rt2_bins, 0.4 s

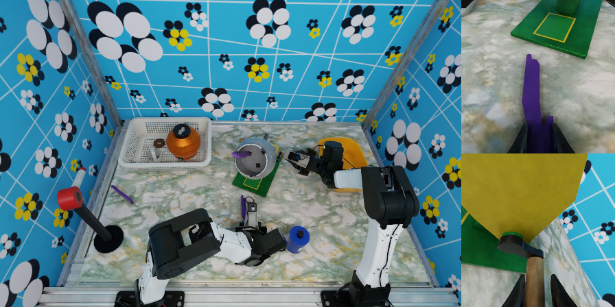R 505 -167 72, 63 68 -36, 71 -32 63, 28. L 252 5 14, 81 1 -59, 1 -100 -1, 27. Camera -126 86 876, 62 -2 -78, -1 -100 2

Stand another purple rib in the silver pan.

0 127 128 122 129 130 128 232 127 129 125 126 129 127 255
